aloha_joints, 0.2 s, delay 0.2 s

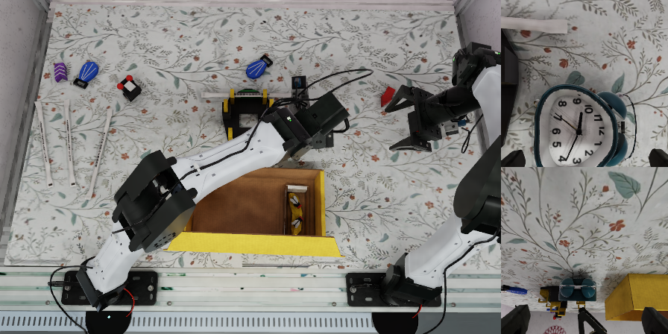R joints -15 112 88 -76 -30 72, 340 -309 101, 0 52 -86, -100 0 0, 90. L joints -55 129 106 -41 -16 -53, 345 -112 79, 48 -20 -85, -4 -98 20, 88. Camera -6 11 867, 31 -1 -95, 1 -100 1
[-0.964, 2.248, 1.854, -0.718, -0.276, -0.918, 0.96, -0.267, 1.954, 1.536, -1.325, -0.529, 1.264, 0.99]

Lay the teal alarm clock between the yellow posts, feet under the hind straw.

[-0.960, 2.252, 1.815, -0.693, -0.271, -0.915, 0.97, -0.267, 1.954, 1.536, -1.325, -0.529, 1.264, 1.00]
